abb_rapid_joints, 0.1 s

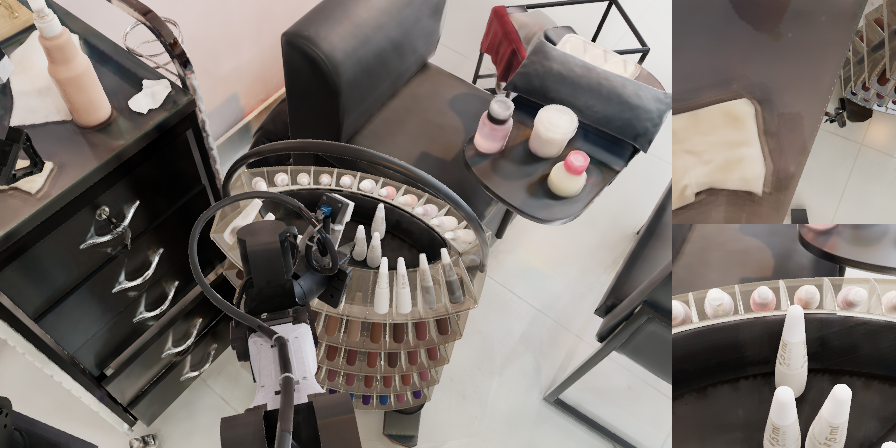R joints 32 92 44 12 39 23, 401 -104 817, 87 -19 -45, -21 -98 2, 22. L joints 13 78 99 -85 5 11, 278 280 996, 45 1 -89, 2 -100 0, 92. Camera 6 -242 1522, 51 19 -84, 35 -94 0
T_ROB_R: MoveAbsJ [31.8,92.0,44.1,12.4,39.1,22.9], vmax, fine, tool0;
T_ROB_R: g_MoveTo 21.9;
T_ROB_L: MoveAbsJ [12.9,78.4,98.9,-84.5,5.5,10.9], vmax, fine, tool0;
T_ROB_L: g_MoveTo 91.8;

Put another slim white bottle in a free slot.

T_ROB_R: MoveAbsJ [30.0,94.6,45.2,15.0,37.8,21.6], vmax, fine, tool0;
T_ROB_R: g_MoveTo 20.8;
